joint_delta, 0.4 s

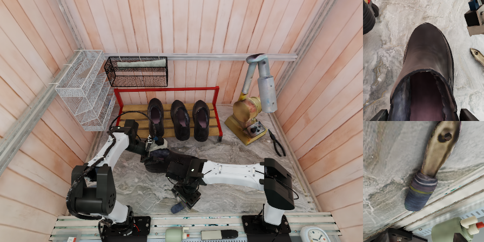R joints 70 107 79 -55 -16 116, 80 62 80, -22 21 -95, -69 -72 0, 61. L joints -3 88 63 -61 52 85, 262 157 160, 1 -79 -61, -100 -1 0, 68. Camera -120 78 871, 64 -2 -77, -1 -100 1

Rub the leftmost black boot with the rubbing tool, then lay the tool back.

R496509471540499501499 L504509467568510504459
